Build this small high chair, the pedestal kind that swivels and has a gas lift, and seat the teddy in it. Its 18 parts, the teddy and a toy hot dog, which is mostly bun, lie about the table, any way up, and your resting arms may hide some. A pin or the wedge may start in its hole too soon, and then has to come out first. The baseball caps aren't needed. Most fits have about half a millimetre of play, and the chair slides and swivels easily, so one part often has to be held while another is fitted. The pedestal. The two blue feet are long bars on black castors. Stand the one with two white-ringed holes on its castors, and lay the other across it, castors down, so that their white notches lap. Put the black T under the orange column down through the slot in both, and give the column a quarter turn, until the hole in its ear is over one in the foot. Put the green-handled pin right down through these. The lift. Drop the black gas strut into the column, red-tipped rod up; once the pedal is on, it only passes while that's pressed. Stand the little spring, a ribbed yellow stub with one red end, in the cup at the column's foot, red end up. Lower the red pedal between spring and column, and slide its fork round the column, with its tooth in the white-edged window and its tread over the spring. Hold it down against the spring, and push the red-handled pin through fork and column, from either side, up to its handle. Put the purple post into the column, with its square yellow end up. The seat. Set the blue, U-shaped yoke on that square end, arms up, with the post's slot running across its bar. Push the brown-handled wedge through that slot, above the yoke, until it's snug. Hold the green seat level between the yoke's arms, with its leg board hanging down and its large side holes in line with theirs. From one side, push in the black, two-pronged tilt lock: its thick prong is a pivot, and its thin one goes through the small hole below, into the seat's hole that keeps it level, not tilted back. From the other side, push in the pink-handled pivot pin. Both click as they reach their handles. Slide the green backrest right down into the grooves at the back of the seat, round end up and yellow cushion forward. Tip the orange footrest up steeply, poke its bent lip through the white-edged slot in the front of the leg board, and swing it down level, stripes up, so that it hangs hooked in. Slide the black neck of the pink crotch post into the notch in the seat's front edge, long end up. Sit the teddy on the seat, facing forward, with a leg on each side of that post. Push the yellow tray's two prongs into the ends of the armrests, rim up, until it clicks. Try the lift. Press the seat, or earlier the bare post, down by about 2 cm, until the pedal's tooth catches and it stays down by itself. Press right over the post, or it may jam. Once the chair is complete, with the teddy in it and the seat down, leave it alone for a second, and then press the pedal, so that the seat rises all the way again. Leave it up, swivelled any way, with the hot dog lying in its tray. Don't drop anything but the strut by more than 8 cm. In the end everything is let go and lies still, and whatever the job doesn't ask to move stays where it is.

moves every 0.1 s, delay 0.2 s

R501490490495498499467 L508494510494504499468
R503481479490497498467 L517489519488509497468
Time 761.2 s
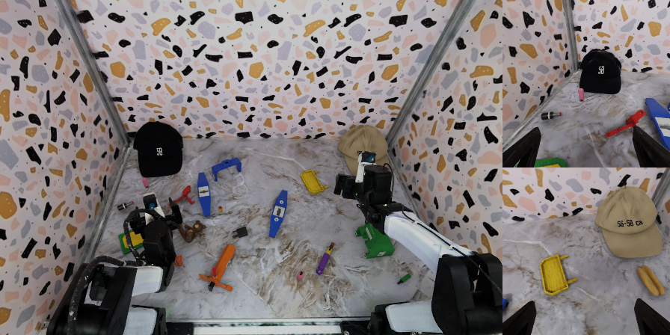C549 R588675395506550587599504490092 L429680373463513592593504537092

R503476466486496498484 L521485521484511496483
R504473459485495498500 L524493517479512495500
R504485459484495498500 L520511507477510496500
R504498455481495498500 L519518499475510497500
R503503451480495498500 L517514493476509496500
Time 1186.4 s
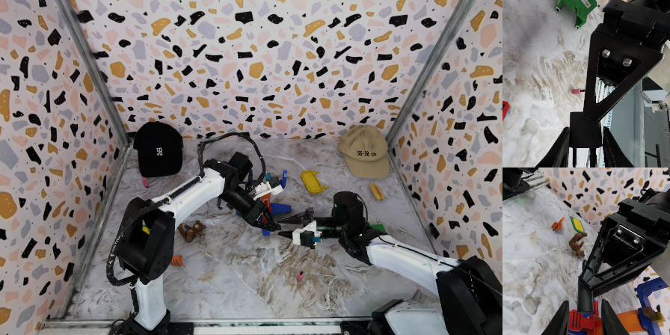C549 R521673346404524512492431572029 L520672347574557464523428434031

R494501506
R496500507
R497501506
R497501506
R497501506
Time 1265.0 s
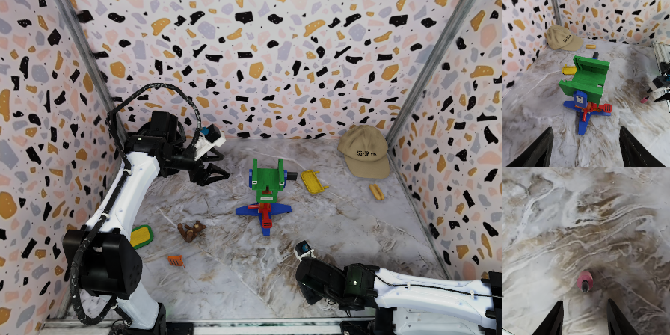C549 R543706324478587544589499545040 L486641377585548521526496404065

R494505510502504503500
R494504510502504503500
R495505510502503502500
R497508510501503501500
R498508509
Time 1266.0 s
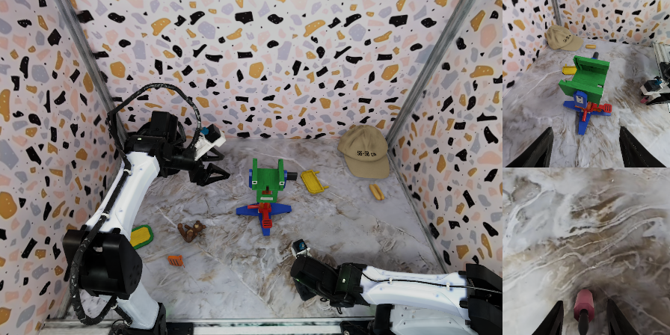C549 R541711327479587545591501542040 L486641377585548521526496404065

R498501504
R499501503
R499500502
hold
hold
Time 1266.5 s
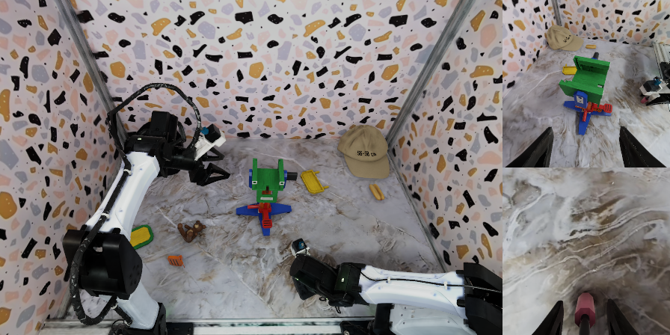C549 R541711328478586546591501541040 L486641377585548522527496404065

hold
hold
R501500501501500499466
R501500501501500499466
R501500501500500499485
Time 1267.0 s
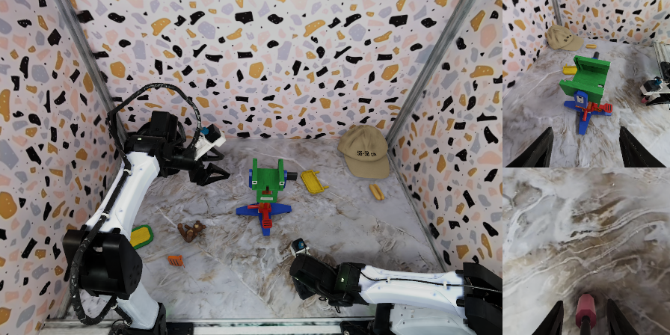C549 R541711328478586546591501541021 L486641377585549522527496404065

R500499500500500500492
R500499500500500500492
R500499500500500500492
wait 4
R500487499
R499475498499499500490
R488465502498498507490
R476460506498497514490
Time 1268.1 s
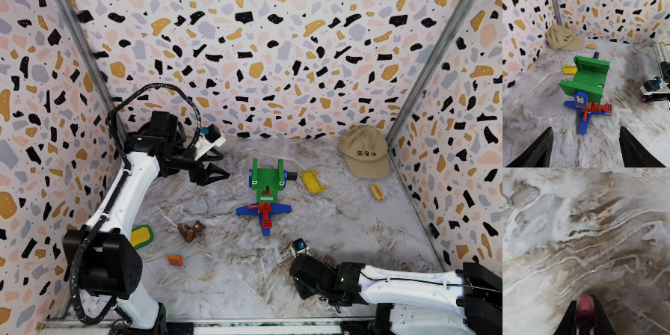C549 R541710328480587545591499541015 L486641377585549522527496404065

R474468505496497516490
R471469505496495518490 L506503505507500498466
R466466507497494521490 L513506510514500497466
R466466508499494521490 L514507509514499496482
R463460510501493523490 L516501507519500495500
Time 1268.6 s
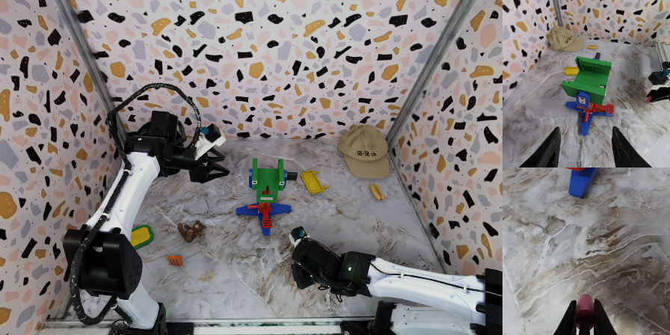C549 R534698332465583544590516541015 L488645379585547524527500404032

R462456511502492524490 L516492506523499494500
R466457511503493523490 L513490504522499495500
R466451512505492524490 L514489501523500494500
R466448512506491525490 L514488499524500493500
R469449512506491523490 L512490496522500493500
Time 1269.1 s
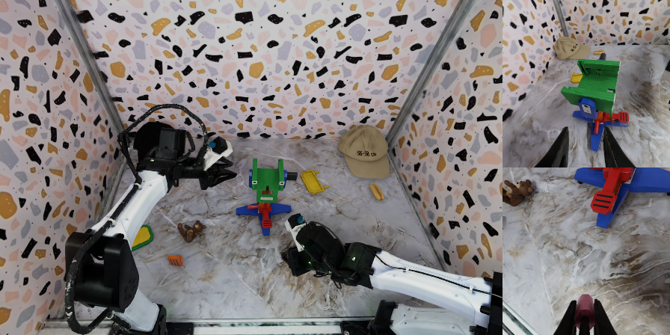C549 R527689337450575543584531544015 L493648381587537531528515405032

R470444512508491524490 L513487492523500492500
R471441512510490525490 L512485489524500492500
R474444510510490523490 L511485487522500492500
R476439510512489523490 L510483483523500491500
R477434510513488524490 L510482479524500490500
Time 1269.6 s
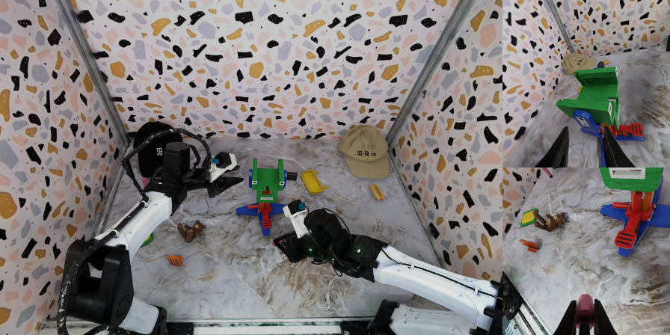C549 R520677342434561544574545550015 L498651376590523536528532410032

R480437508513489522490 L508483479521500491500
R482434507515489522490 L507481474522501490500
R484431505516488522490 L505479470524501488500
R487436504516489520490 L504483470521501489500
R490434504517489520490 L503481465521501488500
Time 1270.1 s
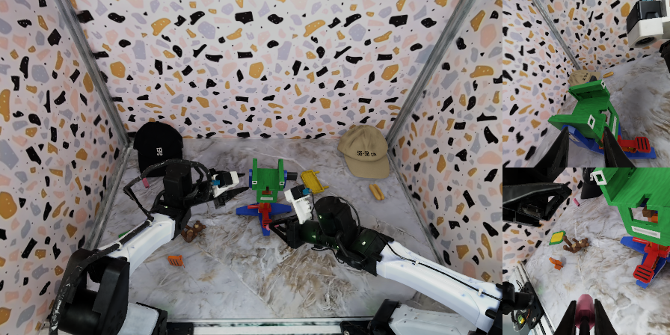C549 R516661348420541545561552560015 L501651367593504537530548418032

R492437502518490518490 L501479464521500488500
R494438502517491517490 L500480462520500488500
R494447499515492514490 L499481474516500491500
R494458495512493511490 L499484479513499492500
R495467493509494509490 L499488481510499493500
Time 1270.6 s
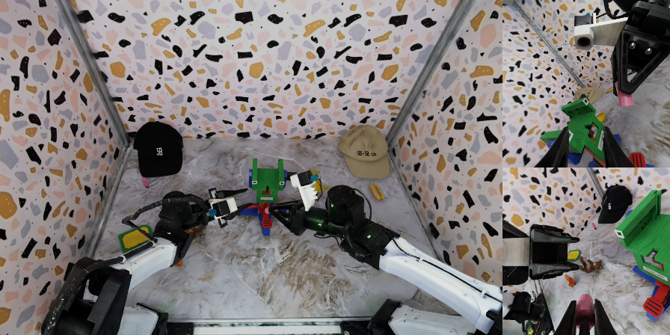C549 R515649352414526545552552568015 L503649355594489532533559426032

R496472493508494507490 L500494479508500494500
R496473493507495507490 L499495482507500495500
R496474494507495506490 L499495485506500495500
R497477495506496506490 L499496486505499496500
R498483497504497504490 L499498487504499496500
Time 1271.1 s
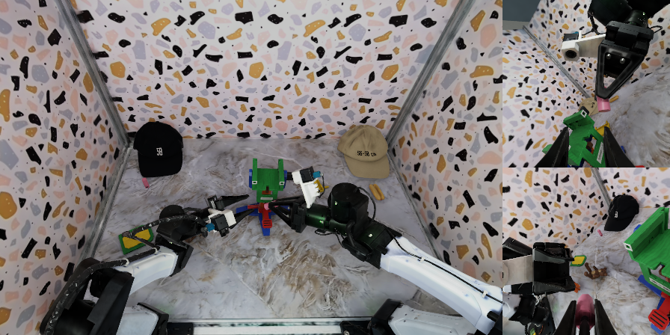C549 R514645351412520543547551572015 L503647350594481529535564431032

R499492498502499502490 L499499488503499496500
L499499488503499496500
R500502501 L498499492502499497500
R500503501 L498500495
R500503501 L497501498
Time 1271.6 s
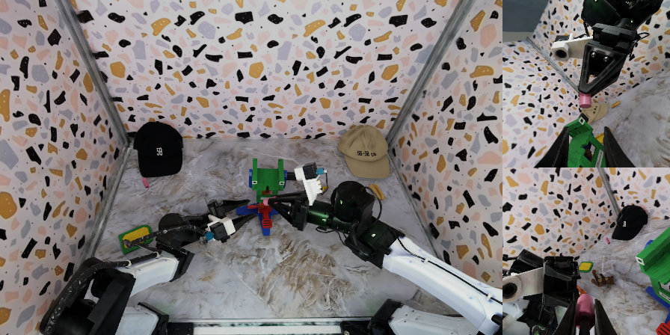C549 R514640350410515542543549576015 L504646345593476527535566434032

R500503501 L498502498
R500503501 L498503498
R500502501 L498503499
R500502501 L498502499
R500502500
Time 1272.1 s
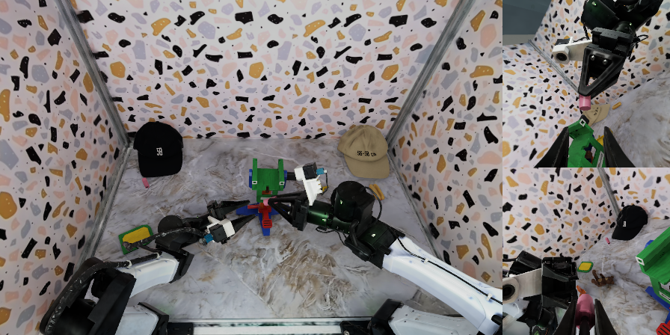C549 R514640350410515542543549576015 L504647345593476527536566434032

R500502500
R500502500 L500498498
R501502501 L500498499
R501502501 L500500499
R500502500
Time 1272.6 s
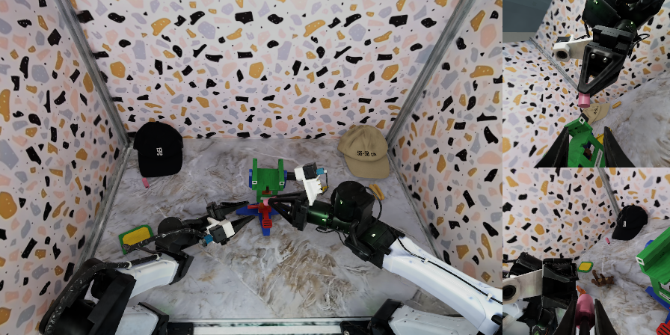C549 R514640350410515542543549576015 L503647345593475528537565434032

R500502500
R500502500 L508497505500498500500
R500502500 L515494509500497501500
L515494510500496501500
L515492513501496501500
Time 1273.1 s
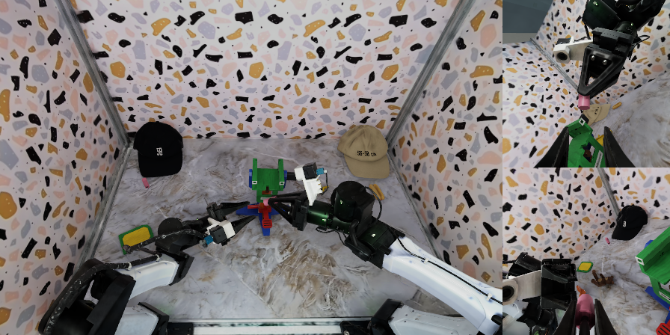C549 R514640350410515542543549575015 L505646344593475528537565434032

L514495513500496502500
L515495512500497502500
L513497511500498502500
L510499510
L510500509
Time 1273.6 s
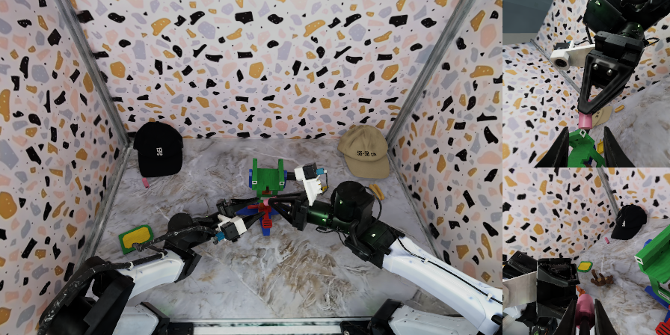C549 R514640350411515542544549575015 L511643346592474530539565435032

L510498507
L511497507501500502500
L511497507
L509498507501501501500
L507499505
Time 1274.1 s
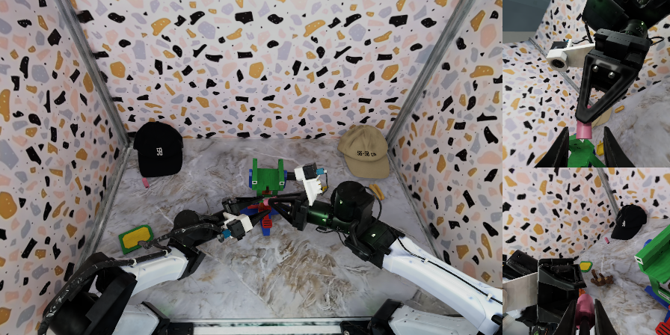C549 R514640350411515542544549575015 L514643347592475530538565435032

L505499505
L504496503
L503496503
L503496503
L503497502
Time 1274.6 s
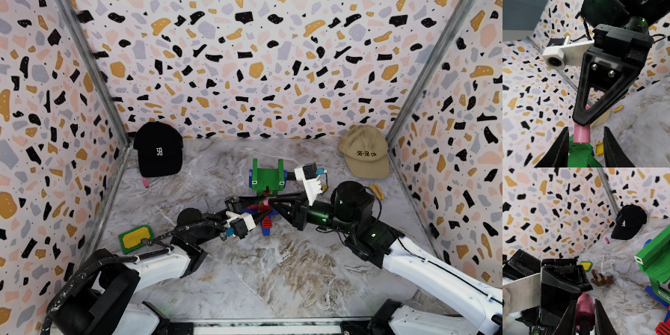C549 R514640350411515542544549575015 L515643348592476530538565434032

L502498501
hold
hold
hold
hold
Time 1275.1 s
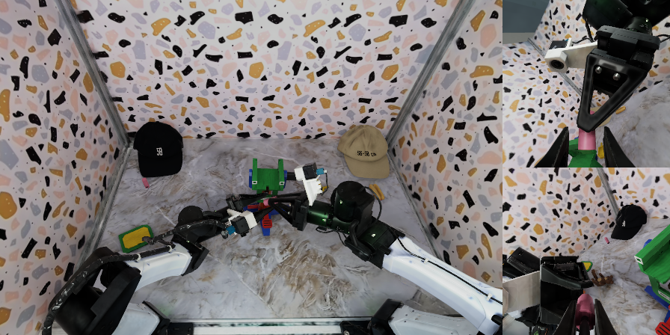C549 R514640350411515542544549575015 L515642348592475529538566435032

L500501500499500501475
L500501500499500501475
L500501500499500501489
L500500500499500500493
L500500500499500500493
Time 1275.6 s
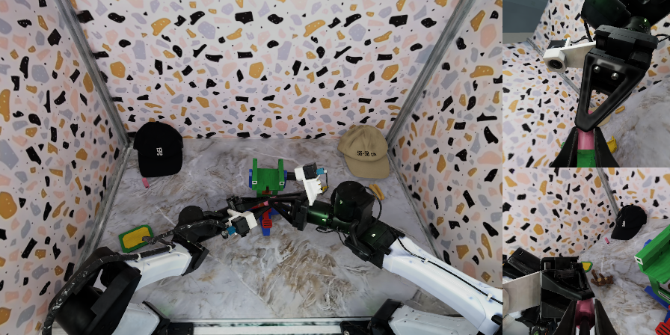C549 R514640350411515542544549575015 L515642348593476529538566435015

L499500500499500500493
hold
hold
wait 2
R500501500500500500522
R500501500500500500522
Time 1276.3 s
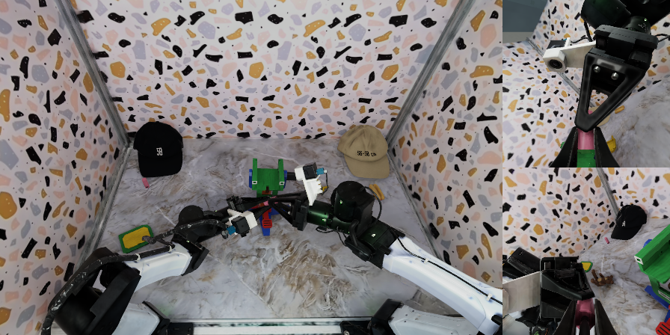C549 R514640350411515542544550575017 L515643348593476529537566435015

R500501500500500500516
L500498499
L500497499
L499497499
R508500494500498499500 L499497514504497506490
R516500487500496499500 L499496529506495513490
R529498482502495497500 L497498539506495518490
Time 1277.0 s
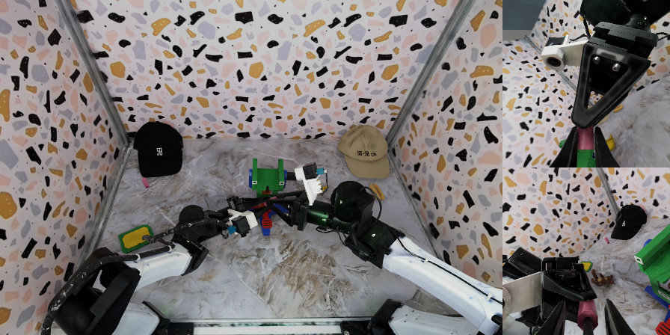C549 R514641350411515542544550575036 L516643349593478529536566434015

R537495479504494496500 L493505542504495521490
R536497479504493494500 L493517536501496521490
R527505486504490490500 L490524535498498522490
R518513493505488485500 L487528537497499523490
R512512498505488485500 L485527534497499521490
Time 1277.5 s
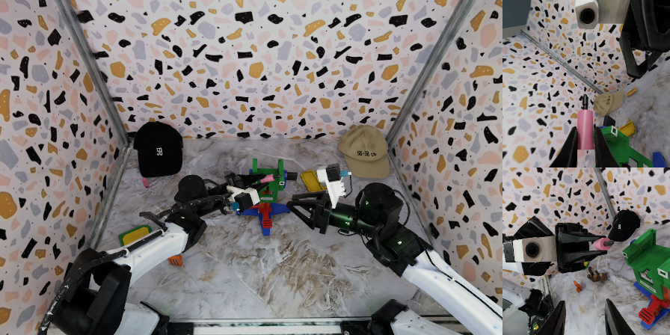C549 R529638347411517542545543578036 L512638366593494537527578444015

R507506501507487486500 L480526530496501520490
R505504503508486488500 L476526526495503520490
R504503505507486489500 L474524525495503519490
R504505507507485490492 L469524520493504517490
R503504508507483491492 L467526514491506515490
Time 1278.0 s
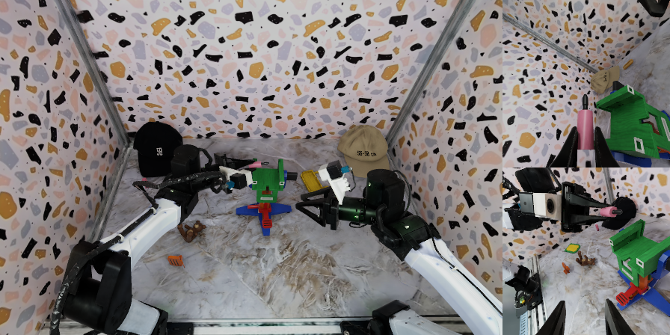C549 R532642351411530535544531584036 L503640380591512541514582445015

R503503509507483492500 L465526512490506514490
R504503511508481494500 L466532508489506511490
R505504513508480496500 L469538503487506508490
R505503512508481498500 L474539499487505505490
R506504515508480501500 L492542493489505502490
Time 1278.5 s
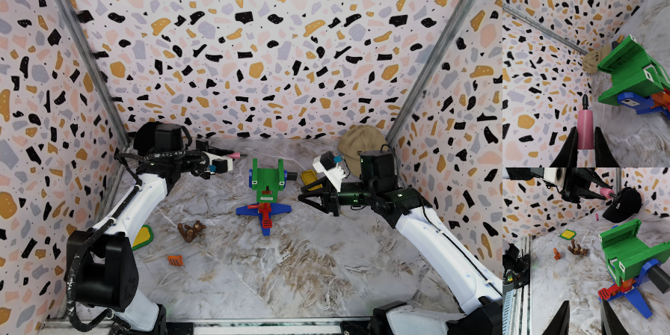C549 R535646359411538524533519592028 L488645388587529539501579439015

R508504518510480503500 L510542488492505499490
R508502517509482505500 L518538486494505498490
R509504518509483507500 L515527489496504498490
R509503517509484509500 L508510497499503498490
R509502519510486511500 L503503500
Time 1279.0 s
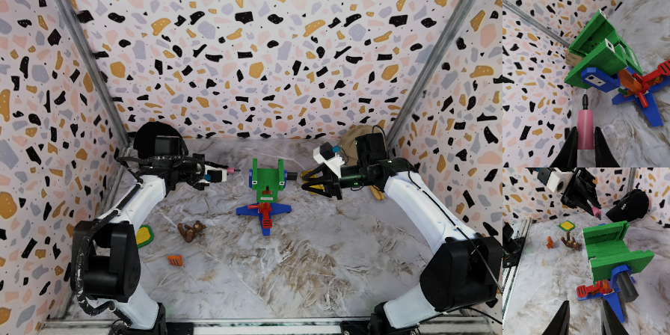C549 R539651371408538512516508598028 L488659385587536533497572431015

R507501511507489510500 L502505499
R503500506504492509500 L502506499
R501498504501494509500 L502506498
R501499505500496508500 L502506498
R501501506498497507500 L502507498
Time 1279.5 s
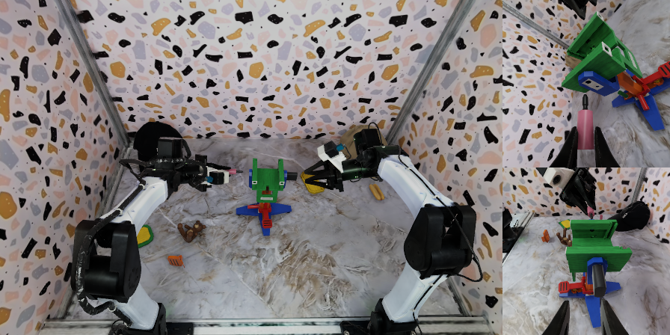C549 R542655379406532506506497600028 L488658386587534534498574432015

R501500504497498507500 L501506498
R501498504497498507500 L501504498
R501497504497498507500 L501501499
R501497505498498507500 L501500499
R501498505497498507500
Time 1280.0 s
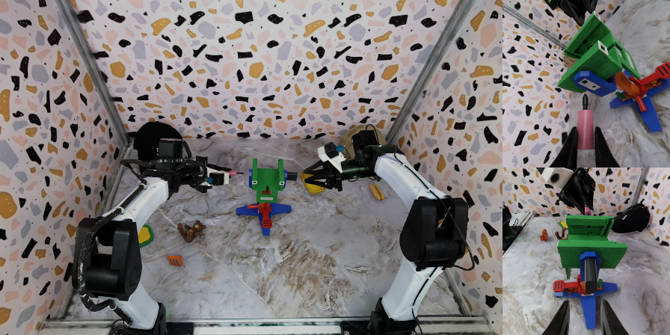C549 R543658382405530505504496600028 L488660386588534532497572431015

R501496503497498506500
R500494501497499506500
R500492498496499505500
R499492497496499505500
R499492496496499505500
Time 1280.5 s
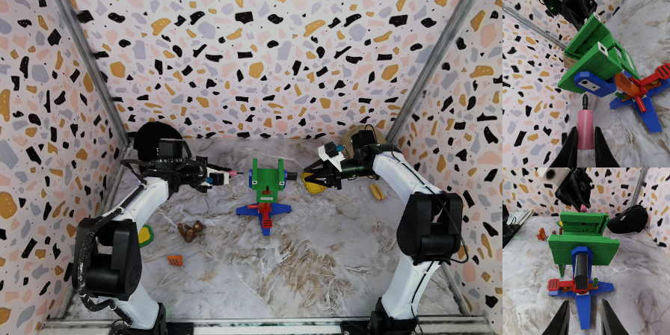C549 R544660384404529505504495600028 L488660385588534532497572431015

R499492496496499505500
R500493497496499505500
R500495498497499504500
R500498499497500502500
hold
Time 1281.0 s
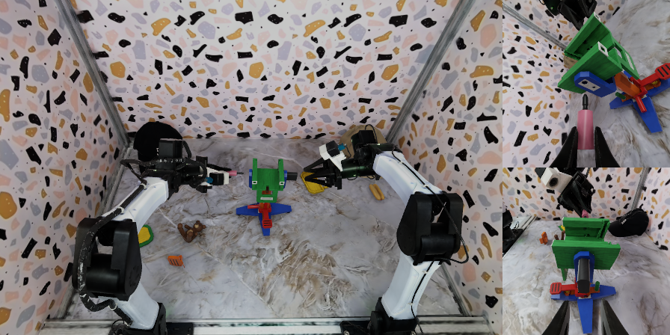C549 R543657384403525504503497600028 L488660385588534532497572431015

R500502500
R500502500
R500502500
R500502500
hold
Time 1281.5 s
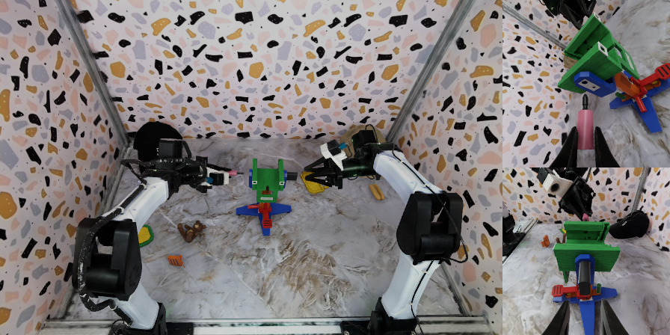C549 R543657384403524503503498600028 L488660385588534532497572431015

hold
hold
hold
R490504501498501500500
R482506502497501499500
R482505502
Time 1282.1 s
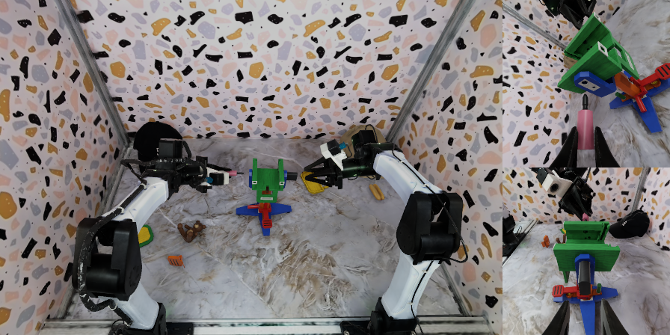C549 R543659384403524504504502600028 L488660385588534532497572431015

R480499501
R484497502504501499500
R486497501505502499500
R487494501506502498500
R490490502507501498500
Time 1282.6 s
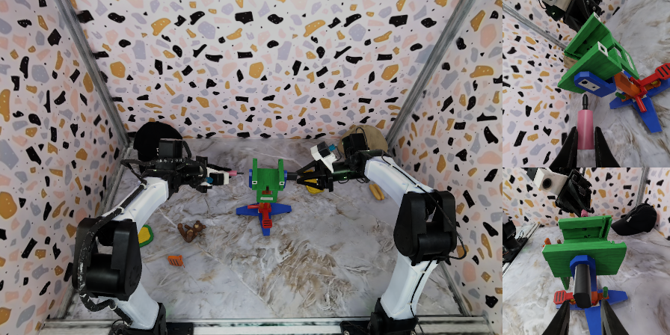C549 R537663384403523501503509600028 L488660385588534532497572431015

R491489502508501499500
R492491501509501499500
R490493499509500499500
R490493498509500498500
R493491499508500498500
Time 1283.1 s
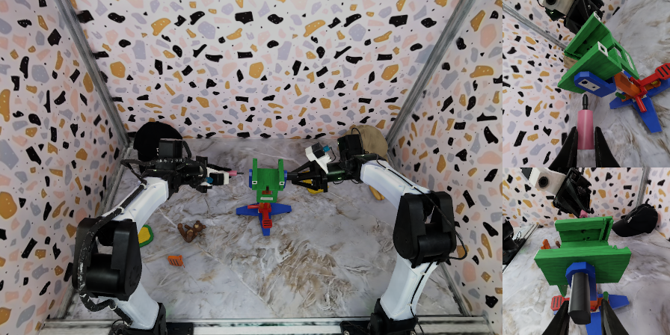C549 R533663384403523502503507600028 L488660385588534532497572431015

R496490499508501498500
R498490500507501499500
R499490500507501499500
R499491499506501499500
R499491498506501498500
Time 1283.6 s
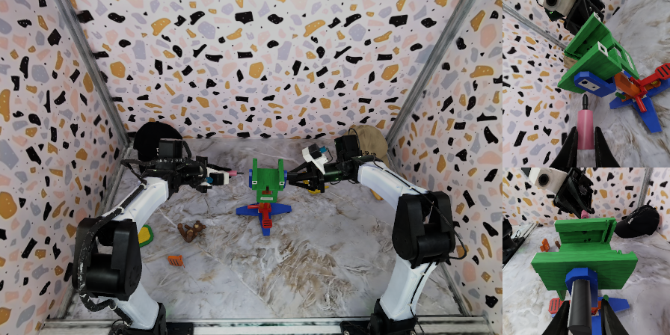C549 R532663384403523501503505600028 L488660385588534532497572431015

R499492498505501499500
R499495499504500499500
R499499500
R500502501
R500502501
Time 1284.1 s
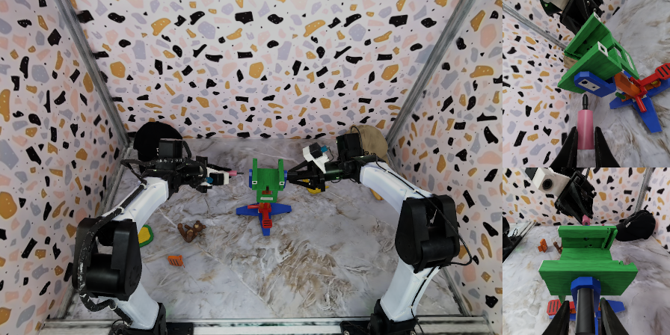C549 R532661384403524503503500600028 L488660385588534532497572431015

hold
hold
R500501501500500500477
R500501501499500500477
R500501501499500500490
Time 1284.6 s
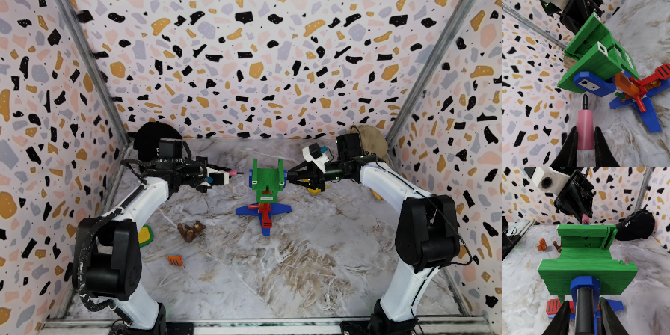C549 R532661384403525503503499600015 L488660385588534532497572431015

R499501501499500500493
R500501501500500500493
R500501501500500500493
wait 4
L502499500
L505499500500500501490
L505499501
L506498501
L506497502
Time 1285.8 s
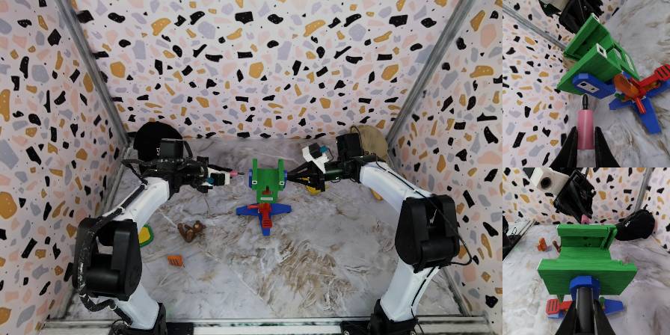C549 R532661384403525503503499600013 L490660385588535531497572430015

L504497503
L502496503
L499496504
L499496504
L499495504
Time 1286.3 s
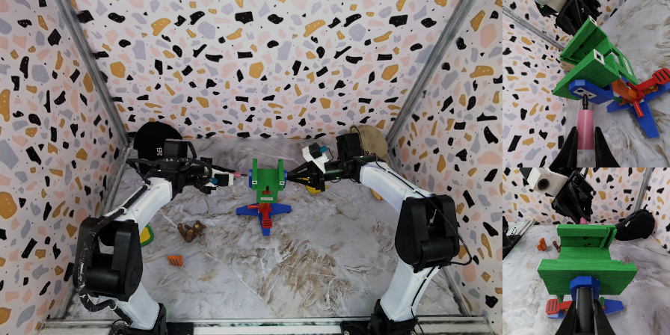C549 R532661384403525503503499600013 L491661384588536531496570429015

L499495504
L499495504
L499495503
L499496503
L500496502
L500497502
L500497501
L500497501
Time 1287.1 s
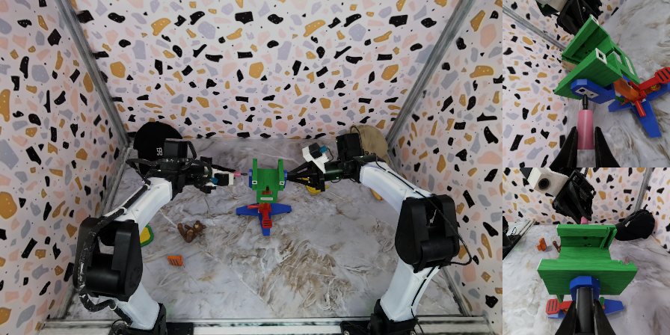C549 R532661384403525503503499600013 L491660385588535532497571430015

L500498501
hold
hold
hold
hold
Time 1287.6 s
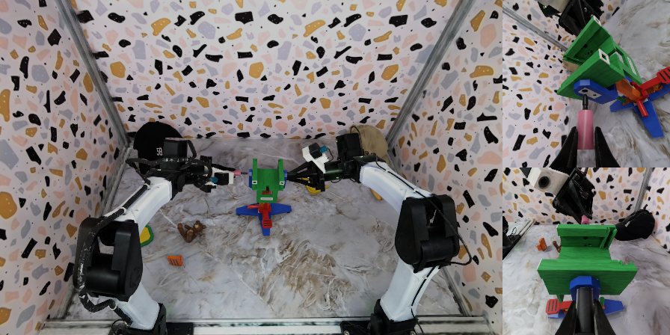C549 R532661384403525503503499600013 L491659385588535532497572431015

L502500500
L504500499500499500490
L503500500
L502500499
L501501498
L501501498
L501501498
L501501497
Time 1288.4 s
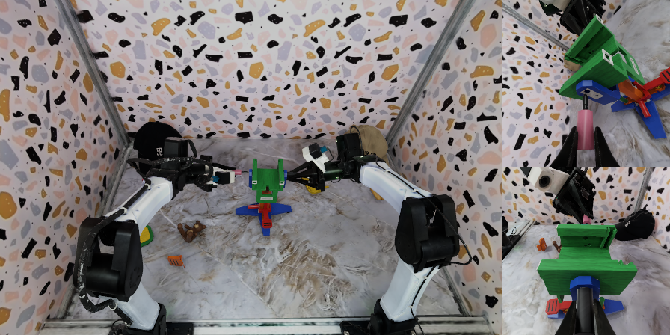C549 R532661384403525503503499600013 L492659386588535533498572431015

L501502497
L501502497
L500502498
hold
hold
hold
